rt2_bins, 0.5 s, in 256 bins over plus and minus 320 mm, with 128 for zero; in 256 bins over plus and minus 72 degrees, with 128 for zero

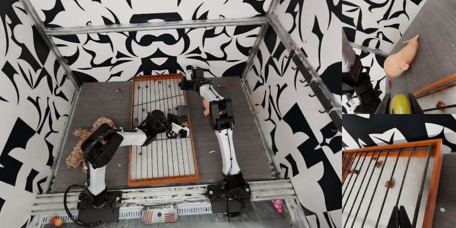R 645 -126 81, 60 57 -56, 30 -81 -50, 0. L 329 -124 146, 35 -90 -26, -49 6 -87, 21. Camera -187 -31 980, 56 -2 -83, -6 -100 -1

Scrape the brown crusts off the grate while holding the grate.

0 128 128 128 128 128 128 255 162 128 137 124 120 134 255
